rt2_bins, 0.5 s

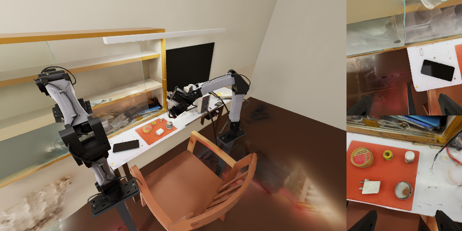R 271 -79 144, 60 18 -78, 33 -94 3, 81. L 273 444 307, 48 0 -88, 0 -100 0, 90. Camera -402 326 689, 70 -42 -58, -51 -86 0

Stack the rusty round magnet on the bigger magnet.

0 128 128 129 129 128 128 29 128 128 128 128 128 128 4
